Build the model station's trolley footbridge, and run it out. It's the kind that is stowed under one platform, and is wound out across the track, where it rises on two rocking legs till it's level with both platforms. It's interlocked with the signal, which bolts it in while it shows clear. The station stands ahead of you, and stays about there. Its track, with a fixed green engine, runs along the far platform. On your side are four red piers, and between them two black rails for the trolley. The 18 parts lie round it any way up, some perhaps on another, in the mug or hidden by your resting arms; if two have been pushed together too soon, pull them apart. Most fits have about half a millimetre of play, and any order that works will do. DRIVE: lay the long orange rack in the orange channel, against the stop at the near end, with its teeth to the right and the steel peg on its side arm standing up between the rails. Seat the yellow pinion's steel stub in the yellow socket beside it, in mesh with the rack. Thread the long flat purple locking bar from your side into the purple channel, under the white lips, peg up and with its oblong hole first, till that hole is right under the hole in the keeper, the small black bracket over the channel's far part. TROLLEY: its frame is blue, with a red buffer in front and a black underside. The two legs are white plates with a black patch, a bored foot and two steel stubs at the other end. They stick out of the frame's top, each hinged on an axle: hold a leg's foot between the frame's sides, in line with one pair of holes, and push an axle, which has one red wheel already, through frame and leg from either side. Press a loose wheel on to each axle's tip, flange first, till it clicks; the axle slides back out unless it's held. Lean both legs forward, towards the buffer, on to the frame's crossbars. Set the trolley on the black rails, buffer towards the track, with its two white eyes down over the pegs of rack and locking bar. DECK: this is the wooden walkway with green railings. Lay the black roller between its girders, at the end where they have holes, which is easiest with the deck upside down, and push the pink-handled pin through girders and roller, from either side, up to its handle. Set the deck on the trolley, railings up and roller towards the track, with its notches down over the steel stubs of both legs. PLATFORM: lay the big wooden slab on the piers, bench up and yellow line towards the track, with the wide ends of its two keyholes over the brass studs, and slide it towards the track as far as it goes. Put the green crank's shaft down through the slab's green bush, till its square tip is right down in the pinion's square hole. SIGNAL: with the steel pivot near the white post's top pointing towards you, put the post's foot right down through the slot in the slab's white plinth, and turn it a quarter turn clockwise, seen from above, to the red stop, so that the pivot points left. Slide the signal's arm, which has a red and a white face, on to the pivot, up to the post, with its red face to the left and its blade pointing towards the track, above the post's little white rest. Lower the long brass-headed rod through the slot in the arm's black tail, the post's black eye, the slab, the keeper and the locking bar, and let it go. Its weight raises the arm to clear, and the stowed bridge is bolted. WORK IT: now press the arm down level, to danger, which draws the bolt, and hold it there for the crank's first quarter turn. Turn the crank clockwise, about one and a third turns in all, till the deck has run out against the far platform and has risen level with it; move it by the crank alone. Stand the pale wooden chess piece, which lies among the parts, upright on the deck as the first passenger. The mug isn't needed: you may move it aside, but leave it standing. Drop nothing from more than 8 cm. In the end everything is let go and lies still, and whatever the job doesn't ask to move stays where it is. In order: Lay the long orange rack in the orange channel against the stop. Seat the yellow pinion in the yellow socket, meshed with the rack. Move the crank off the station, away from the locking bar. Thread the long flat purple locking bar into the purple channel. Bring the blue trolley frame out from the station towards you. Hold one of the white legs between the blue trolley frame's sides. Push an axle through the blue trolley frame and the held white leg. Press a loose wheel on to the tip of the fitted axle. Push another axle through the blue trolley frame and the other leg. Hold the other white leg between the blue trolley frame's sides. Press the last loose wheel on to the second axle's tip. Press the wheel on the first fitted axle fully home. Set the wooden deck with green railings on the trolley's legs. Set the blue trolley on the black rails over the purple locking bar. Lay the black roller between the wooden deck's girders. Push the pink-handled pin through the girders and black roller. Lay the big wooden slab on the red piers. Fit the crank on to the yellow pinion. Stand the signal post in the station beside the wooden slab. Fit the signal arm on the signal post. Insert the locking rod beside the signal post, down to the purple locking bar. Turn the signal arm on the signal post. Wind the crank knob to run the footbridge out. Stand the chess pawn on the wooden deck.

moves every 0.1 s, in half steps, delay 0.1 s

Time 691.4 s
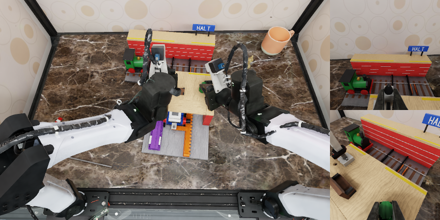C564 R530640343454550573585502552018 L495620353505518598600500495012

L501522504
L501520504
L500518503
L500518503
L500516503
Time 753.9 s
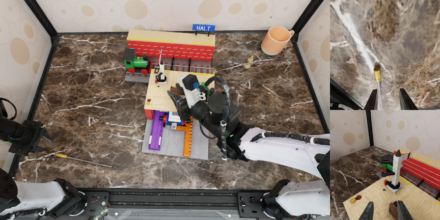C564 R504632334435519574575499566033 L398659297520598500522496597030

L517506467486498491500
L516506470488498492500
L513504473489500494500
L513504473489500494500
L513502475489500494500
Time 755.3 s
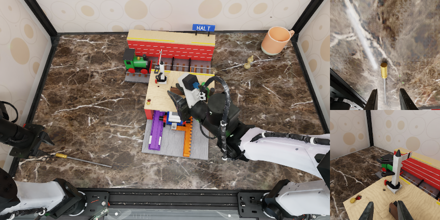C564 R504632334435519574575499566033 L400660293523597495522500598030

L502500496
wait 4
L503506497
L504510499
L507522496
L507532499503498503500
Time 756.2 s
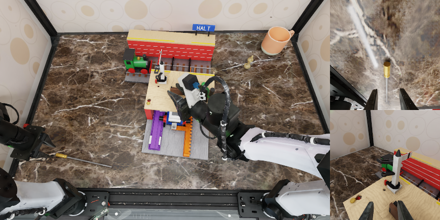C564 R504632334435519574575499566033 L401661292525597493521502598030

L506538500504498505500
L502538506505498506500
L496528514507498508500
L495524515507498508500
L495522515505498506500
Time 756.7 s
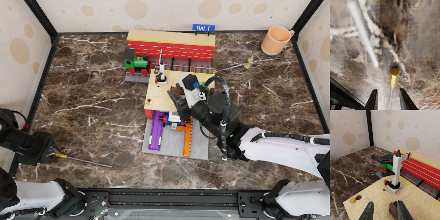C564 R504632334435519574575499566033 L403668289525597493519502598030

L498522513505500506500
L501522513504500505500
L499516514504500505500
L499514514
L498516513
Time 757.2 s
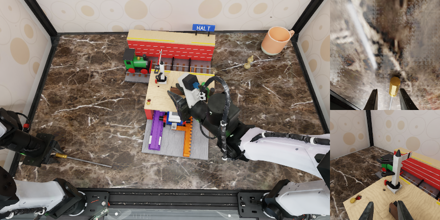C564 R504632334435519574575499566033 L403671290524597493519502598030

L499512511
L499508511
L498504513
L499504511
L498502510
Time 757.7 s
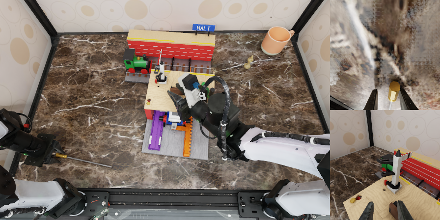C564 R504632334435519574575499566033 L404672290524597494519502598030

L499502508
L500502506
L500502506
L500502506
L500502506
L501502504
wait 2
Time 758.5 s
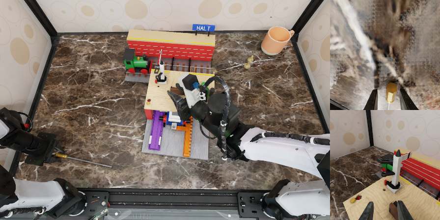C564 R504632334435519574575499566033 L403672291523597494519501598030

hold
hold
L498500501502500499470
L498500501502500499470
L500500500500500500488
L500500500500500500488
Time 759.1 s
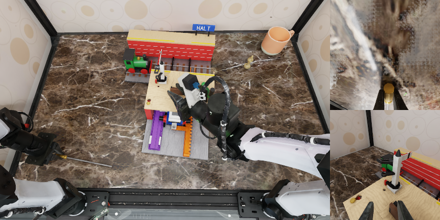C564 R504632334435519574575499566033 L404673291523597494519501598012

L500500500500500500488
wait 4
L498490501
L498480501
L498458501
L498438501
L498426510504504502490
L501424513507508502490
L504434529511518504490
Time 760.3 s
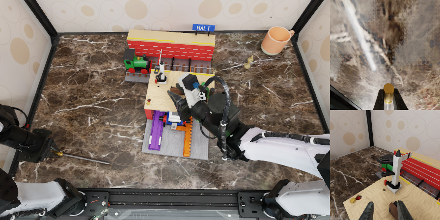C564 R504632334435519574575499566033 L402664293521598496520499598012

L505442546518526506490
L505448564525534507490
L505450575530538511490
L508448586533540511490
L509446593536542511490
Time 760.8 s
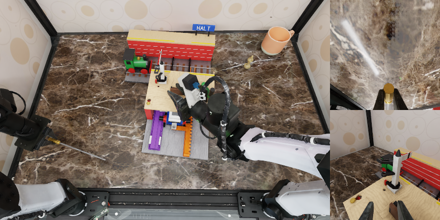C564 R504632334435519574575499566033 L403657303516599503538491592012

L512442596539542511490
L514440596540542510490
L511456570531530508490
L516452571532530507490
L522448577533534508490
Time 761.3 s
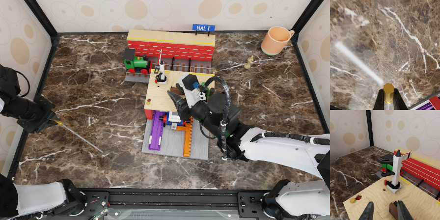C564 R504632334435519574575499566033 L406650316512598516558480579012

L530434590539540508490
L536426599543542510490
L540426595543542510490
L545424591542544509490
L550422589543544507490
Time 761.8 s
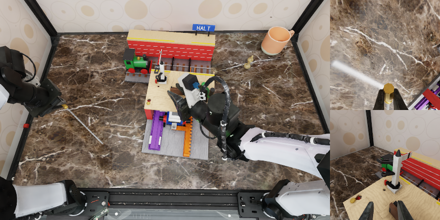C564 R504632334435519574575499566033 L414640330513594531576471558012

L553416589545544509490
L559412584546544508490
L564408582546544508490
L567404577548544506490
L571402576549544508490
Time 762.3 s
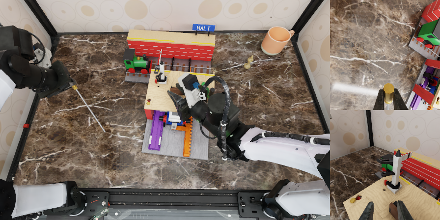C564 R504632334435519574575499566033 L425628342518587545589466530012

L576398569551544506490
L579394567551544506490
L581390560552544505490
L583386555552544505490
L586384550554544504490
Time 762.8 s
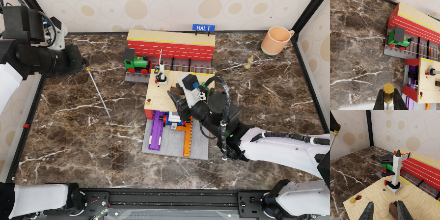C564 R504632334435519574575499566033 L440615350528578556594466500012

L589380545555544502490
L591376538555544502490
L593372531557542501490
L595368524558542500490
L595366515557542498490
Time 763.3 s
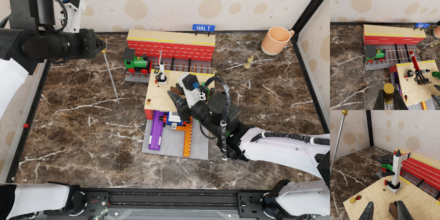C564 R504632334435519574575499566033 L457600354542565563591472470012

L594362508558542497490
L595358502560542496490
L594360492560542496490
L593358485560542496490
L591360479561540494490
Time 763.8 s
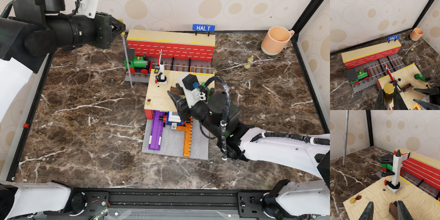C564 R504632334435519574575499566033 L475584352557550565580482443012

L587360475560538493490
L571386481553530491490
L553408488546524492490
L533428495537516491490
L524444500530512492490
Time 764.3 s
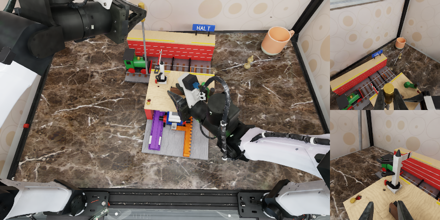C564 R504632334435519574575499566033 L487573348568538563570493429012

L521458503526508493490
L518466503523508493490
L517468504523506493490
L511460504523504493490
L511456504525504492490
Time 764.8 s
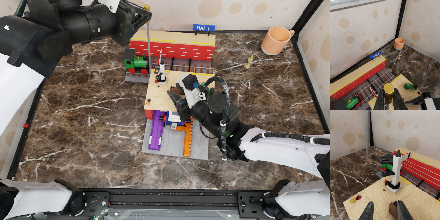C564 R504632334435519574575499566033 L489576348569538561568494427012

L511454504525504492490
L508454503525504492490
L505448503522504492490
L504444502523504490490
L504444502525504492490
